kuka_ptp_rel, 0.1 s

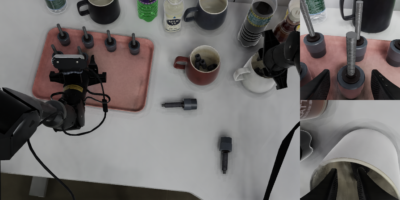R joints 0 121 -87 7 45 65, 471 -271 68, 27 11 -96, -89 -35 -29, 22. L joints -25 122 -44 -36 -52 10, 443 209 34, 89 9 -45, 10 -100 0, 49. Camera 21 -26 950, 34 4 -94, 12 -99 0

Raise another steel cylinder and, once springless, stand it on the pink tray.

R: PTP_REL {A1 -0.16, A2 -1.11, A3 0.06, A4 -0.10, A5 1.12, A6 0.04}
R: GRIP(20.3)
L: PTP_REL {A1 0.97, A2 -3.82, A3 3.23, A4 3.93, A5 1.94, A6 -3.13}
L: GRIP(50.2)
